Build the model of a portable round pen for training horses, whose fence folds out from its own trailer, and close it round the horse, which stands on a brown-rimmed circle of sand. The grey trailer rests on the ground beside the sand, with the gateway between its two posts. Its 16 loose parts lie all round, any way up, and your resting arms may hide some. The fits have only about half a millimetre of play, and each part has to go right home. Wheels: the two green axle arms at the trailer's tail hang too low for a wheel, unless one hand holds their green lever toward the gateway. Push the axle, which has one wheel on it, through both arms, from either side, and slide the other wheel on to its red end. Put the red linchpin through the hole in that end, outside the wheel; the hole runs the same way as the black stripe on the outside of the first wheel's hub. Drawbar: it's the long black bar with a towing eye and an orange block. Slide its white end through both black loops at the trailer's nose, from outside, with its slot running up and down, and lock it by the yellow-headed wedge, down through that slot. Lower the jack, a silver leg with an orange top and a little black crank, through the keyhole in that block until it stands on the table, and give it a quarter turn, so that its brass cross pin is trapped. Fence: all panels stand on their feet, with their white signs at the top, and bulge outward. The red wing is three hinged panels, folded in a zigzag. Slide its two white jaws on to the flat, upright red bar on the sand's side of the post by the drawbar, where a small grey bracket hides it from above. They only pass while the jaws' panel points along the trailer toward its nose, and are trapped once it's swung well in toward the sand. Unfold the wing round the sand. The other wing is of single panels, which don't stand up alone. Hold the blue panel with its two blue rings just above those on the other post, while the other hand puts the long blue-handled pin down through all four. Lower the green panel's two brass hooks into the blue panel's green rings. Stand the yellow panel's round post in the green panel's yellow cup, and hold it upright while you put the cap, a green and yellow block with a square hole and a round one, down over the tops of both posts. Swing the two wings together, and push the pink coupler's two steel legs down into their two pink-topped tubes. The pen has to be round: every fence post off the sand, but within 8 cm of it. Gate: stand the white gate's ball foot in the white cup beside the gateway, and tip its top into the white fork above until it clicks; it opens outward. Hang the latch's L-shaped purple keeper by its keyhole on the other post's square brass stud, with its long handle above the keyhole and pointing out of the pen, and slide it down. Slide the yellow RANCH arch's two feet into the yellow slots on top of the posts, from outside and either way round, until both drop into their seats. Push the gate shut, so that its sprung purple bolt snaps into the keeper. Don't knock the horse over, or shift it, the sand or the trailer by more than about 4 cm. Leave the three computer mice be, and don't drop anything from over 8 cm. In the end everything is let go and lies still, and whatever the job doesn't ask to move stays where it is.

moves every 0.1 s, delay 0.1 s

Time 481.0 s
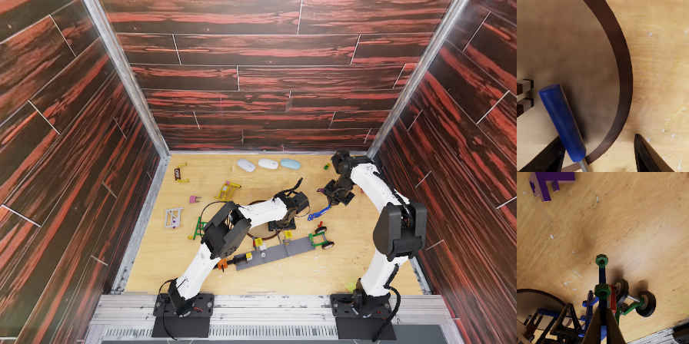C551 R575695364492600499571505430007 L525725354498598518600500507058

L501498500
L501498500
L501498500
L501498500501500500488
L501498500501500500488
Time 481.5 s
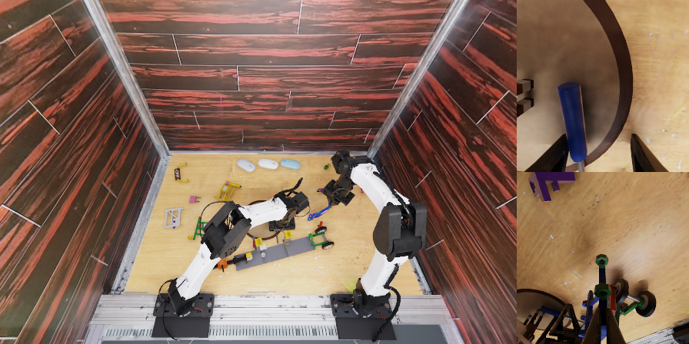C551 R575695364492600499571505430007 L525725354498598518600500507052

L501498501501500500493
L501498500
L501498501
hold
L501499501501500500488
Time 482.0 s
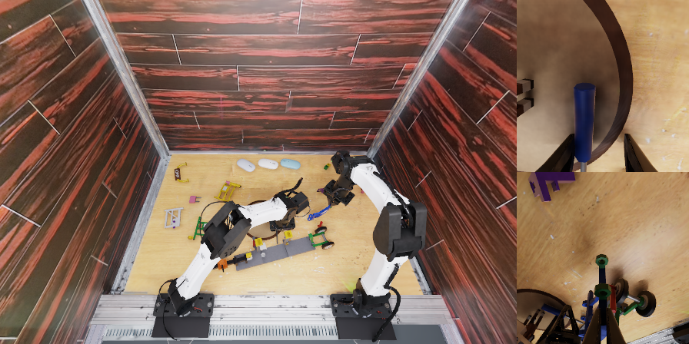C551 R575695364492600499571505430007 L525725354498598518600500507042

L501499501501500500488
L500499501501500500493
L500499502
L500499502
hold
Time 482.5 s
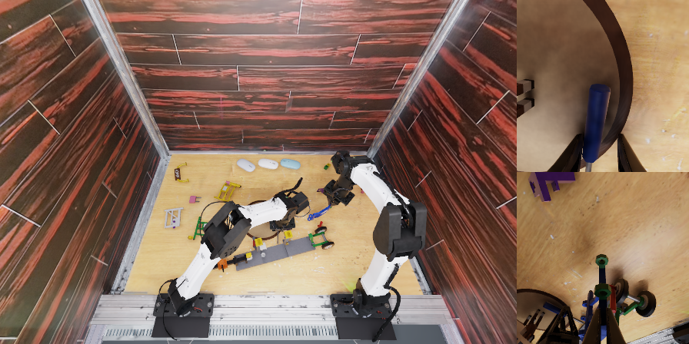C551 R575695364492600499571505430007 L525725354498598518600500508030

L500499501500500500488
L500500500500500500488
L500500500500500500493
hold
hold
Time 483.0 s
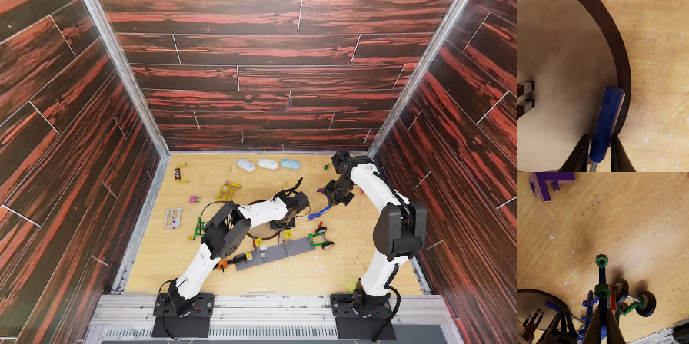C551 R575695364492600499571505430007 L525724355498598519600500508018

hold
L500500499500500500491
L500500500500500500491
L500500500499500500495
hold
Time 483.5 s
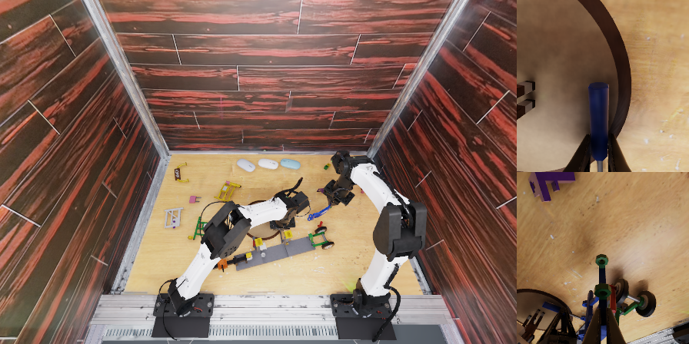C551 R575695364492600499571505430007 L525724355498598519600500508013

hold
L501501498499500500505
L501501498500500500490
hold
hold
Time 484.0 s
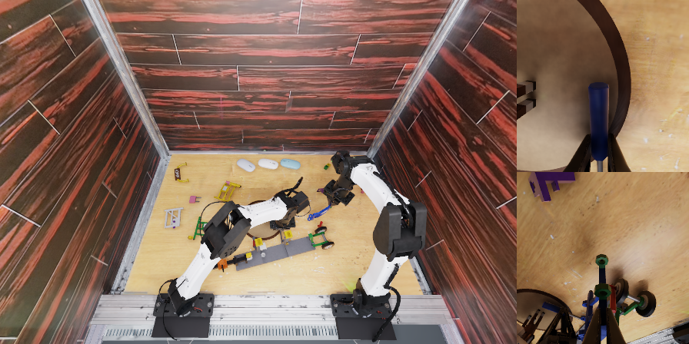C551 R575695364492600499571505430007 L525724355498598519600500508013

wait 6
L497495499499503501490
L494489497497506502490
L493477497497510503490
L494464496496514504490
L495448497496515503490
L495437500496514502490
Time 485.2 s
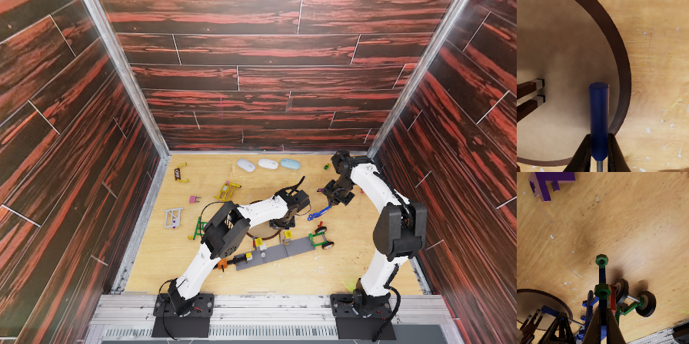C551 R575695364492600499571505430007 L524720354496598517600504500013

L492429502497511501490
L489425503498507500490
L480428495499504500490
L474432486499503499490
L463437470498504500490
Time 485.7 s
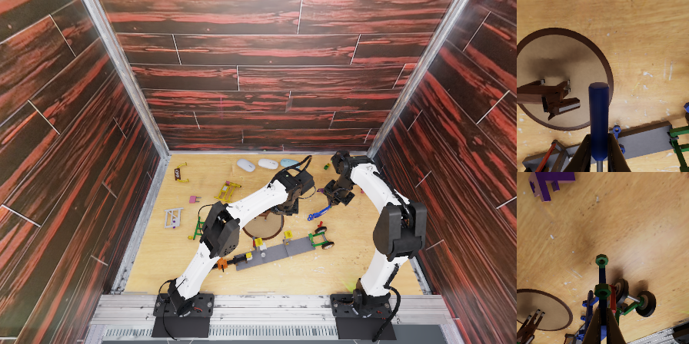C551 R575695364492600499571505430007 L524697357499598518600503492013

L459435463499505499490
L456441468499511499490
L455451475498516500490
L461474502496527502490
L465493525495535504490
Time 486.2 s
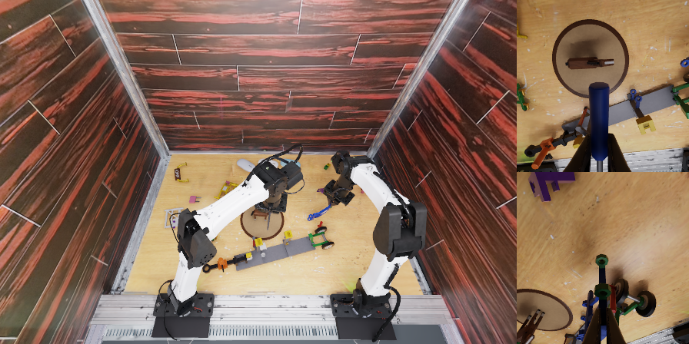C551 R575695364492600499571505430007 L510675348502598518598501483013

L467507546495541504490
L471513558496544502490
L469519560497545501490
L466522558497546500490
L462521554499545499490
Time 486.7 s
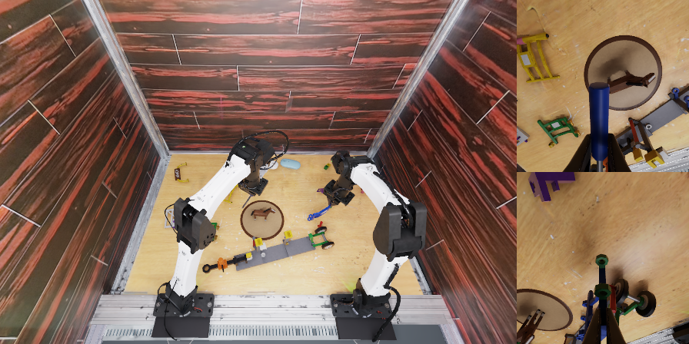C551 R575695364492600499571505430007 L494679370502599512584505446013

L461519554501545497490
L458521550503543496490
L456524549505542495490
L453528544506541496490
L452531542508541495490
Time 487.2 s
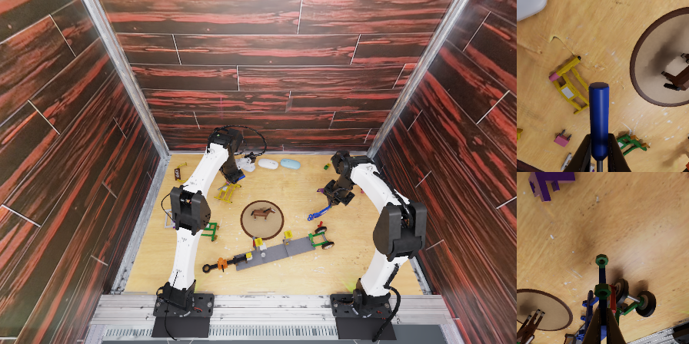C551 R575695364492600499571505430007 L472689390507599508554503416013

L451533538509541495490
L449536533509540495490
L446539528508540496490
L444540524509539496490
L443540519510538496490
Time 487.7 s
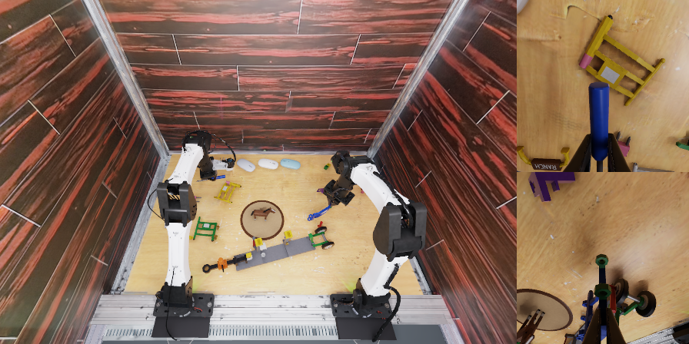C551 R575695364492600499571505430007 L447702403512599511517509402013

L443539514510536496490
L449538510510531496490
L456538507509526497490
L474533502505518496490
L489527499502511495490
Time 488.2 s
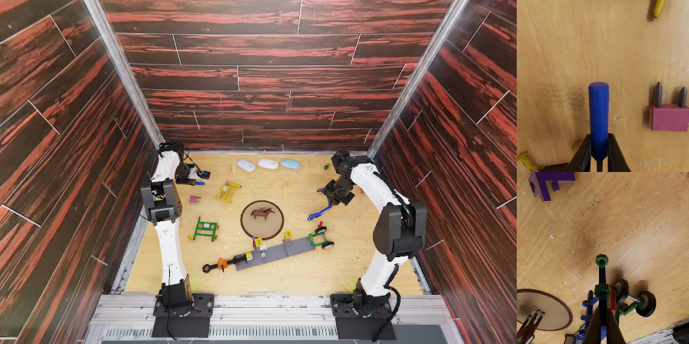C551 R575695364492600499571505430007 L421717406516598514487516402013

L501517500502507495490
L507510500501505495490
L508505501501504495490
L508503502502503495490
L508503502501503495490
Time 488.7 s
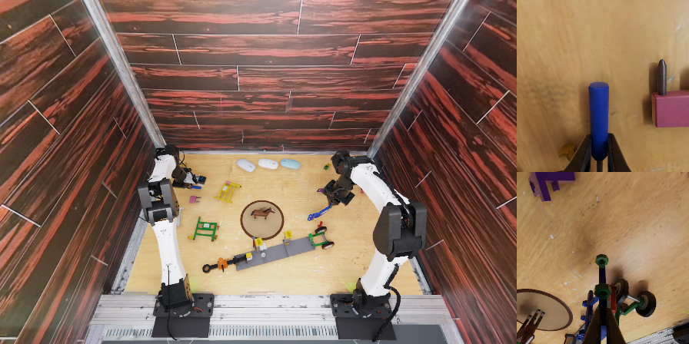C551 R575695364492600499571505430007 L417722405516598513482516403013

L508503501501503495490
L507503500500502496490
L505502500500501497490
L503502499
L501502499
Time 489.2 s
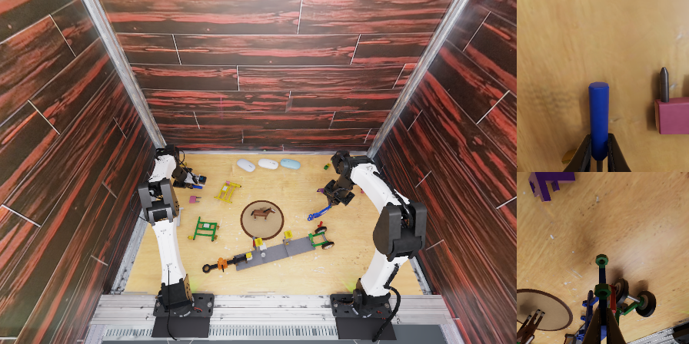C551 R575695364492600499571505430007 L419722406521597514481518404013

hold
hold
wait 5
L501502500
L503504501500501501490
L503505501
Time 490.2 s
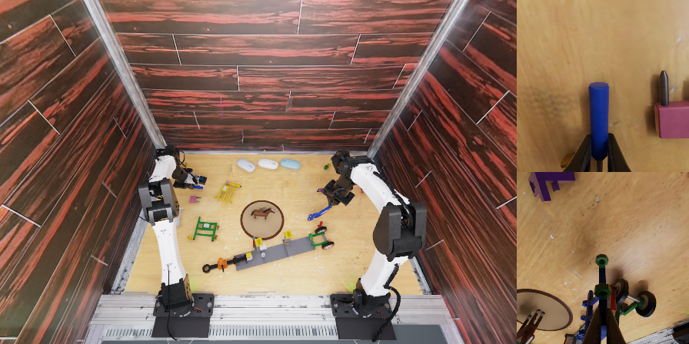C551 R575695364492600499571505430007 L420723405521597514481518404013

L502505501
L502505501
L502506501
L502504501
L502502501
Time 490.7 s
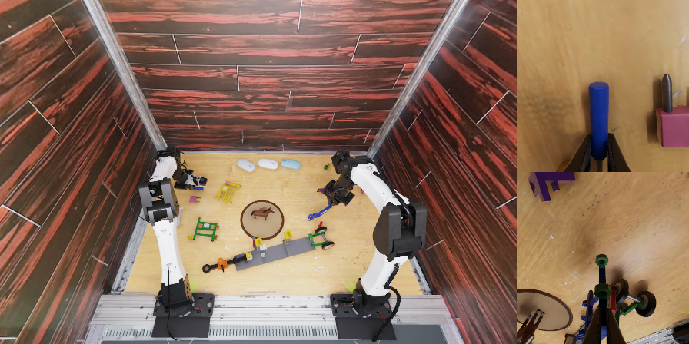C551 R575695364492600499571505430007 L420725405521597514481518404013

L502501501
L502501500
hold
L502501500
hold
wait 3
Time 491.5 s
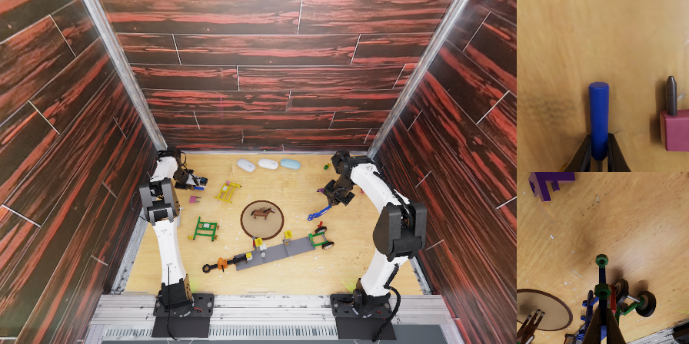C551 R575695364492600499571505430007 L420725406521597514480519404013

L500500500
hold
L500499500
L500498500
L500497500
L499496499
L499496499
L499495499500500500514
L499494499500500500506
L499494499500500500511
L499494499
L498494499
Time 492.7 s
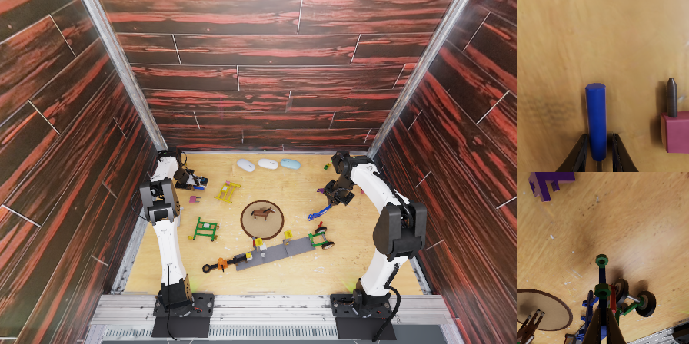C551 R575695364492600499571505430007 L421725406521597514480519404023

L498494499
L498494500
L498495501
L498494502
L498494503
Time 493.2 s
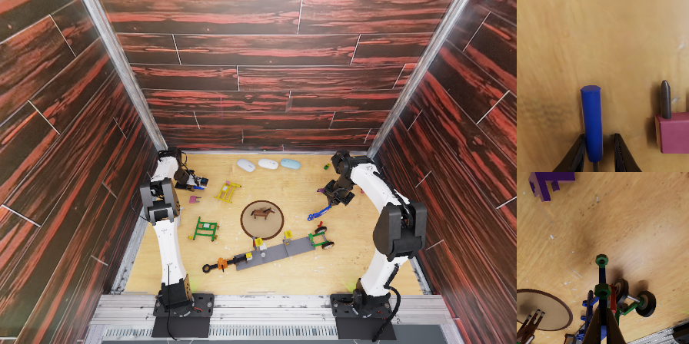C551 R575695364492600499571505430007 L421725405521597513480517404025

L498495503
L498496503
L499497502
L499497502
L500498501
L500498501
L500498501
L499498501
L499498501
L500498501
L500498501
L500498501
L500498501
L500498501
L500498501
L500498501
L500498501
L500498501
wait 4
L498492496498496500500
L496486491495493500500
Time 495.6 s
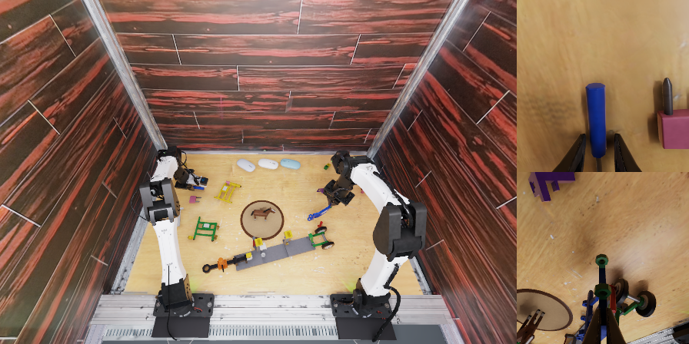C551 R575695364492600499571505430007 L421724406521597514479518404025

L497478485491481503520
L499471481487470505521
L502470476485453510511
L505472473483441514500
L510475469485434517500
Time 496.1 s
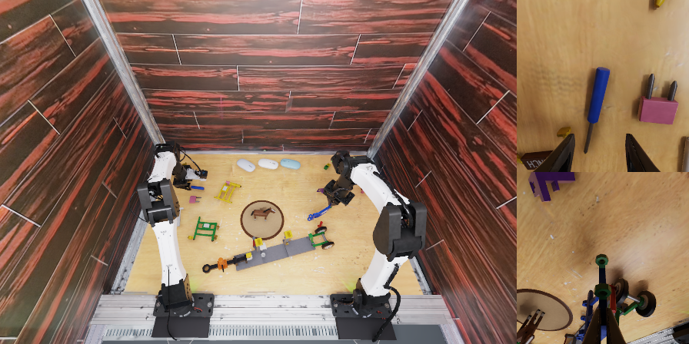C551 R575695364492600499571505430007 L419714402511599511508510401045

L510477467488430519500
L505476466494429522500
L500474465498428524500
L498474467504429525500
L497474470509430526500
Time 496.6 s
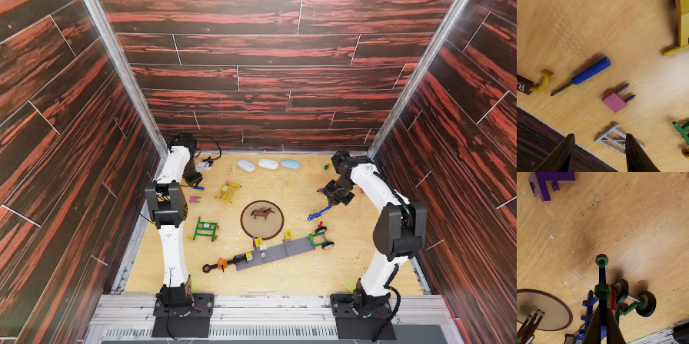C551 R575695364492600499571505430007 L426701394484599503574514435045

L496482481517432527500
L495489489523433528500
L496505504530435527500
L496518513535437527500
L498532520539440527500
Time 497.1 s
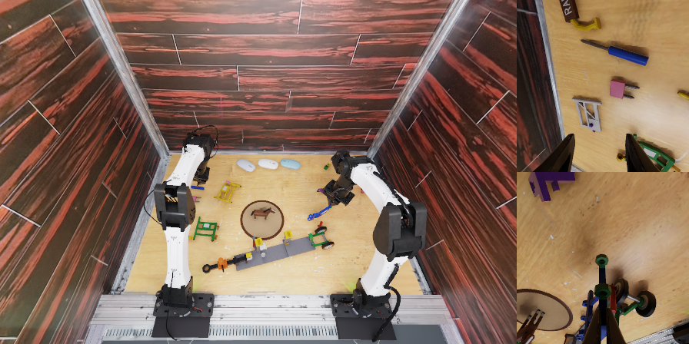C551 R575695364492600499571505430007 L429693391456590503589544511045

L500544525542443526500
L503548526547447525500
L505542526552451524500
L508536524555457522500
L510535522555462521500
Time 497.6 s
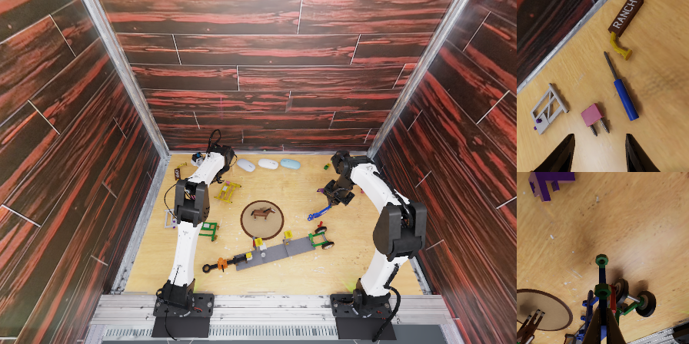C551 R575695364492600499571505430007 L433706398432573508548536580045

L510534515542473517500
L510534509529483514500
L503525502516491511500
L497516500508495509500
L494512499503497508500
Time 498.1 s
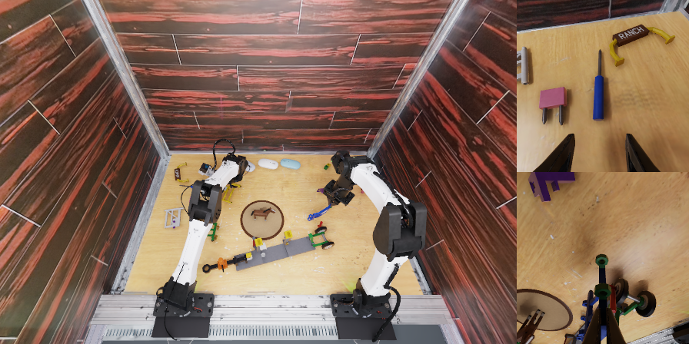C551 R575695364492600499571505430007 L440715403421559516520500598045

L493513498500498508500
L493513497498499508500
L493514497497500508500
L494514496496500507500
L496510496496500505500
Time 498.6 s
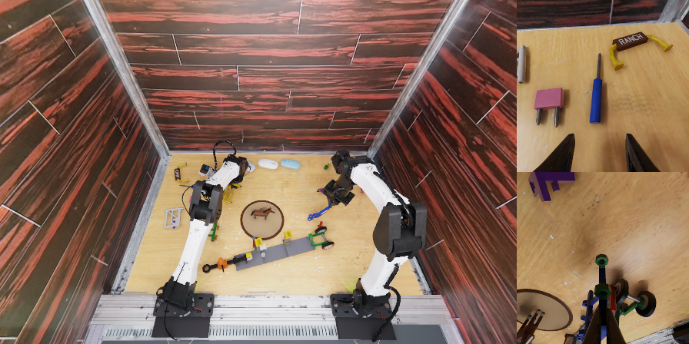C551 R575695364492600499571505430007 L439716404418555517518496598045

L498504497497500503500
L499498498
L500496500
L501497500
hold
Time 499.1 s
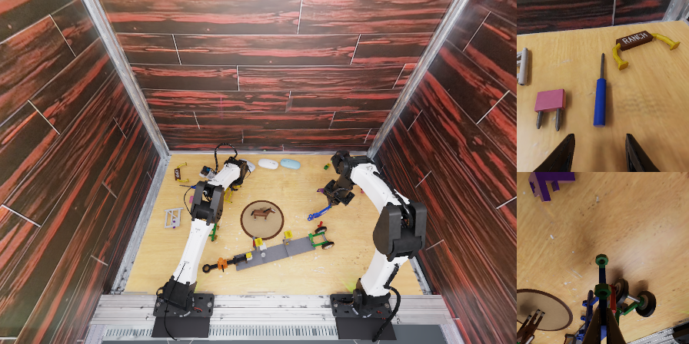C551 R575695364492600499571505430007 L438718403416553515518500598045

hold
hold
hold
L498502501
L494503502501501499500
L493504502
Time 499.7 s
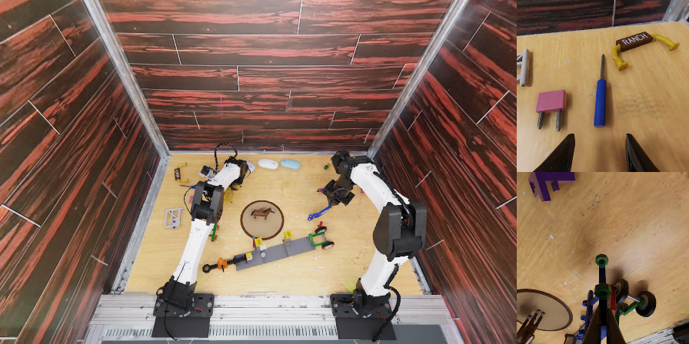C551 R575695364492600499571505430007 L438718403416553515518500598045

L492504502501501498500
L492497505503501497500
L491494506503501497500
L490491505504500497500
L491488506504500497500
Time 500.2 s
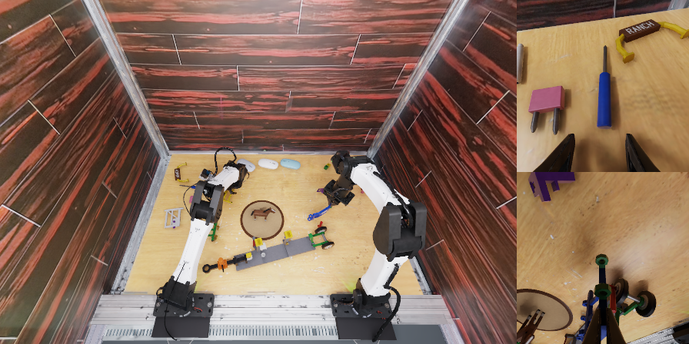C551 R575695364492600499571505430007 L436723402416553514519504598045

L492488506504500497500
L493488506504500497500
L493490505504500497500
L493490505504500497500
L492490505504500497500
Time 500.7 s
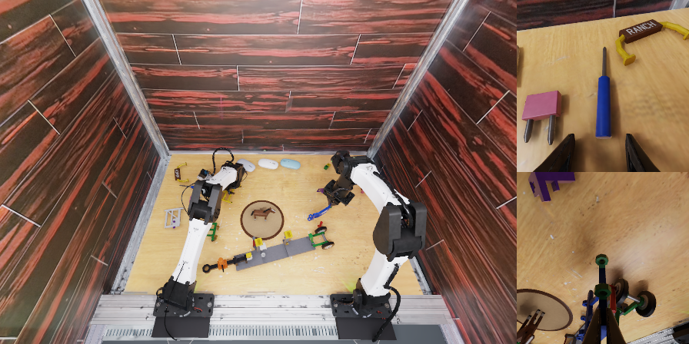C551 R575695364492600499571505430007 L434724402416553514519504598045

L492489506504500497500
L492489506504500497500
L492490505504500497500
L493490505504500497500
L493491504504500497500
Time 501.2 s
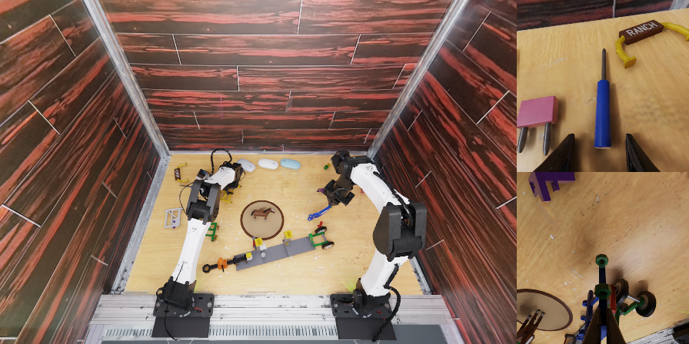C551 R575695364492600499571505430007 L432725403417553515520504598045

L493492504504499497500
L492493504503499498500
L493492504503499497500
L495492503503499497500
L496492503503500497500
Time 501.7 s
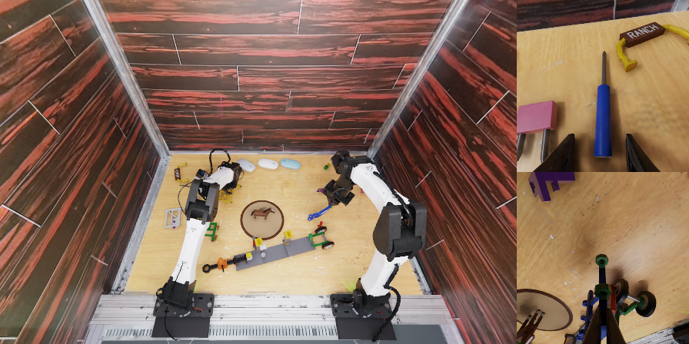C551 R575695364492600499571505430007 L431725403417553515519503598045

L497492503503500497500
L497492503503500498500
L498493504503499498500
L499493503502500498500
L501495502
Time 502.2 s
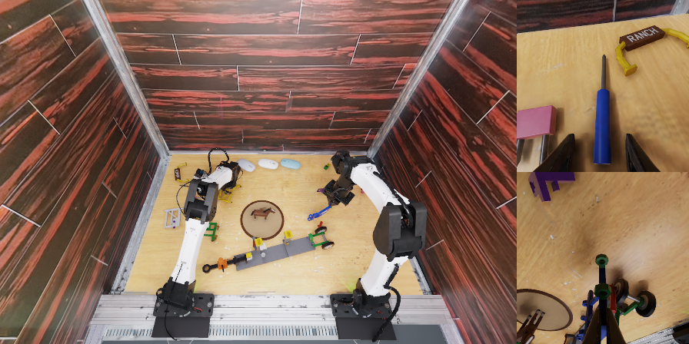C551 R575695364492600499571505430007 L430724404417553515519502598045

L501497501
hold
L500503499
L500503498
L500503499
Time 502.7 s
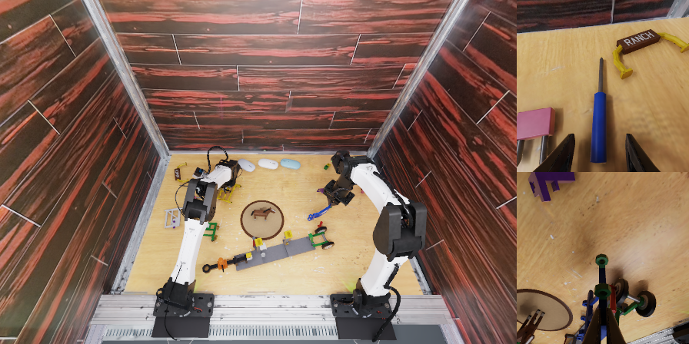C551 R575695364492600499571505430007 L430722404418554517520500598045

L500503499
L500502499
L500502499
L500502499
L500502499
L500502499
L500502499
L500502499
L500502499
L500502499
L500502499
L500502499
L500502499500500500469
L500502500500500500469
L500502500500500500469
L500501500500500500485
L500501500500500500488
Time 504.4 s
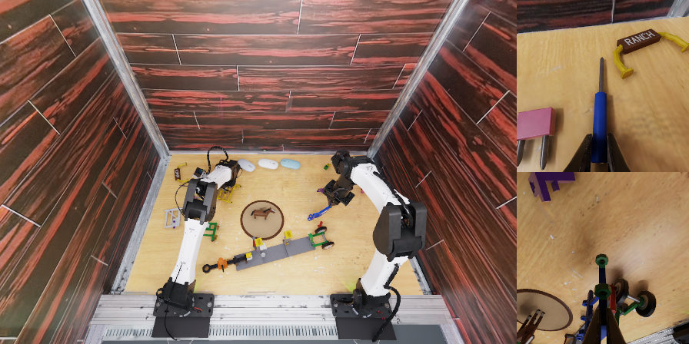C551 R575695364492600499571505430007 L430722404418554516520500598013

L500501500500500500488
L500501500500500500488
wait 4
L500492497498500500490
L499482494496500501490
L501462493495500501490
L503442495496500500490
L514431501501502496490
L521428503504503492490
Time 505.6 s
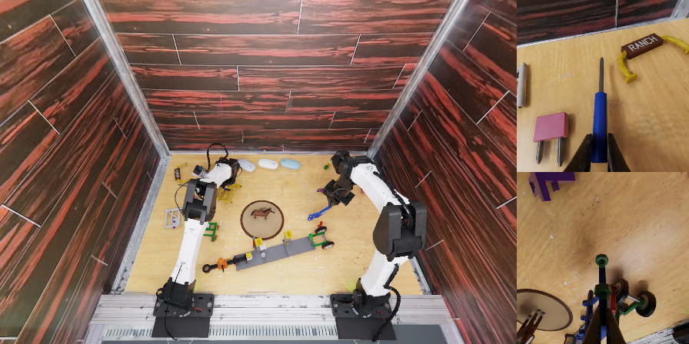C551 R575695364492600499571505430007 L430717403417555513519506598013

L542443504506506487490
L561459506507509482490
L577477503505513479490
L584486500504514477490
L585487497503514477490
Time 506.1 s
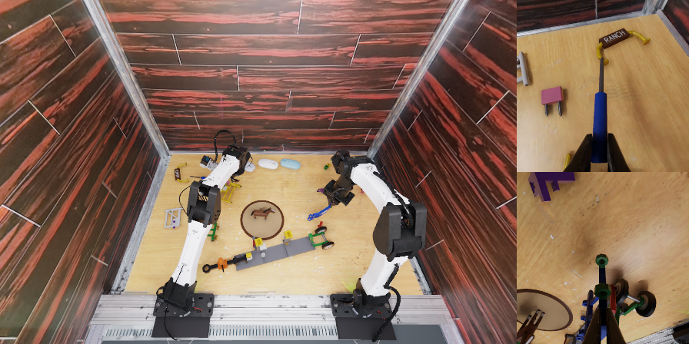C551 R575695364492600499571505430007 L448705405429567523529498596013

L584483497504514476490
L583482493503514477490
L582484488501515477490
L583482485501516477490
L584481483501516477490
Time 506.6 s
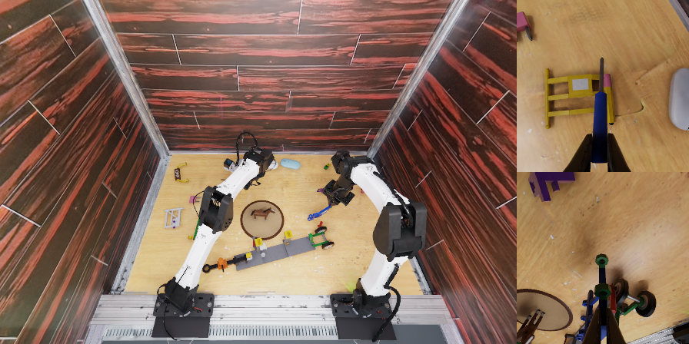C551 R575695364492600499571505430007 L480706401453582533545490589013

L583477480501516476490
L584473478502516476490
L579469472500516477490
L575462468500516477490
L566449463501515478490
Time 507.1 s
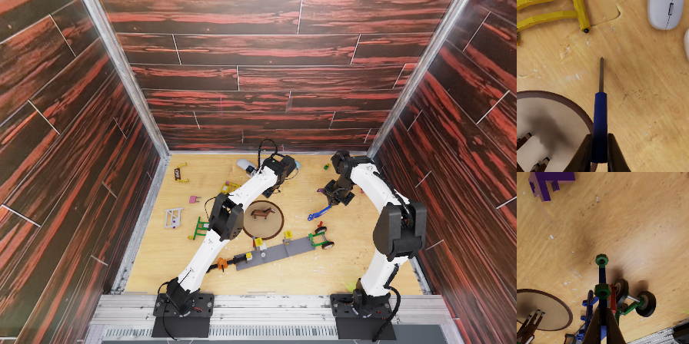C551 R575695364492600499571505430007 L509706390479591535560484579013

L556441456500515480490
L548432451500515480490
L541430445499515482490
L534433440498516483490
L529437436497516484490
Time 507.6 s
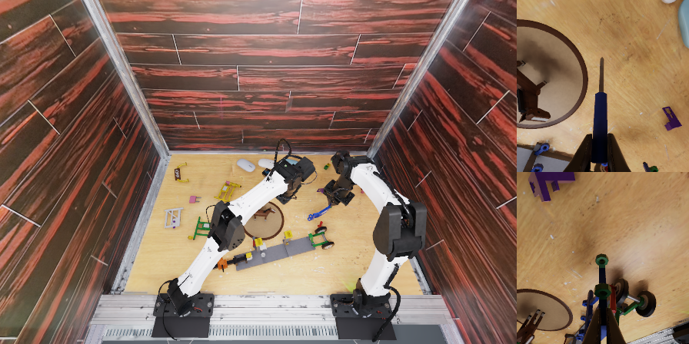C551 R575695364492600499571505430007 L530690372504594534569473567013

R500500499499500501494 L524441433496516484490
R500500498 L522440432495516484490
R484505495494494503494 L517443431492515483490
R470510493490488504494 L512446429490514483490
R451518490486482506494 L501461441479505484490
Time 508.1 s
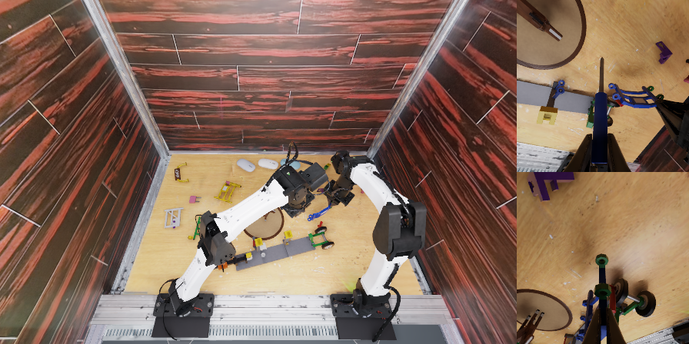C551 R574696364492600497572504431007 L538672347524594524577467555013

R437521488484478507494 L493473453470497485490
R439520484486481507494 L487488478460485487490
R447517482488485505494 L483497499453476488490
R466509481492491503494 L484502513458474489490
R478503483495495502494 L490510518463476491490
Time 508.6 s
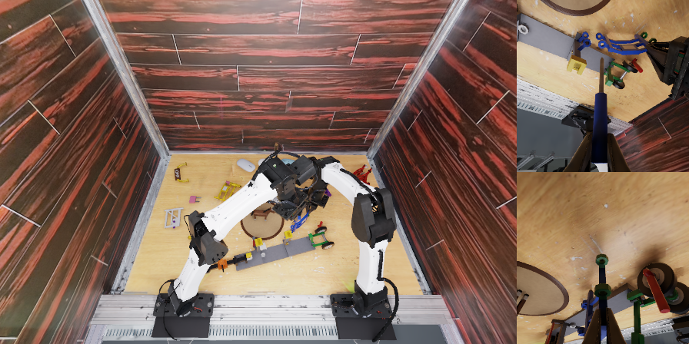C551 R553706360490597479587498450007 L532667338536593492565482574013

R490499488497498502494 L497512507475485494490
R495499491497500501494 L500512500484492496490
R499499493 L503506493491497497490
R499498494 L506498496496499495490
R500498494 L508491497499499494490
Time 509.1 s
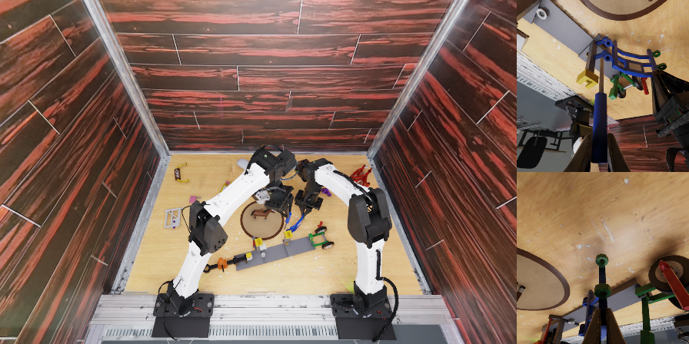C551 R548706358490597477589498454007 L527675343538589475551502586013

R500498494 L508489498500499494490
R500498495 L507489497499499494490
R500498495 L507488497500499494490
R500498496 L505489498500500495490
R501498497 L503490498500500496490
